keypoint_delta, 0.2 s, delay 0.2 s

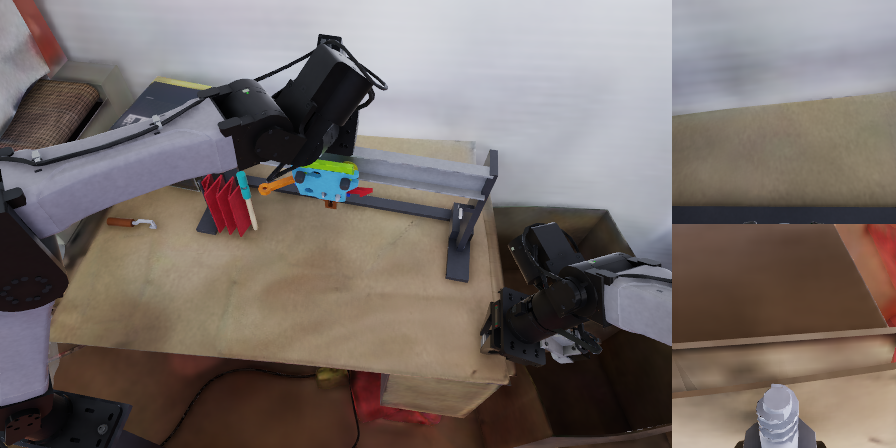R 245 651 234, -27 96 6, -21 1 -98, 25. L -8 424 502, 18 53 83, 98 1 -21, 24. Camera 673, 0 81 58, 100 0 0

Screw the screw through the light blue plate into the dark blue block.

R504458484492501470509499495 L502499498487502501513502496
